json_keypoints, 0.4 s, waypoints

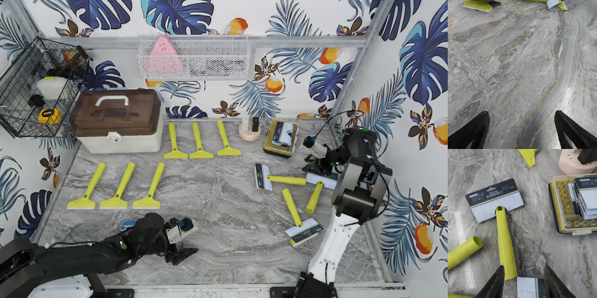R 427 -378 91, 26 63 -73, 92 -39 -1, 46. L 169 40 45, 30 -74 -60, -92 -38 1, 77. Camera -128 -61 883, 62 -1 -78, -1 -100 0
{"right": {"points": [396.4, -453.4, 179.2, 396.7, -365.1, 91.5, 457.6, -390.7, 90.8]}, "left": {"points": [132.6, 129.3, 117.6, 123.7, 21.8, 45.9, 213.5, 59.0, 45.0]}}

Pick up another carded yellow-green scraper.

{"right": {"points": [387.9, -460.2, 167.3, 375.7, -369.6, 82.8, 439.6, -385.2, 82.5]}, "left": {"points": [132.3, 128.5, 119.8, 123.4, 19.9, 49.5, 214.2, 57.1, 49.1]}}
